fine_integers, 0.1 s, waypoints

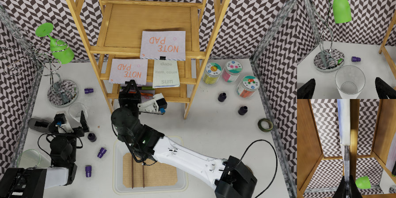R 398 48 324, 100 -6 -5, -5 1 -100, 6. L 375 316 125, 98 14 -14, 14 -99 2, 95. Camera 15 -3 941, 47 0 -88, -2 -100 -1
39801,4810,32368,-12098,12913,-12225,633,37521,31550,12496,-23058,-1803,-20100,9460

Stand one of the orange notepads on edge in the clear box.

39749,4629,32580,-12119,12915,-12322,286,37522,31550,12500,-23057,-1803,-20101,9460
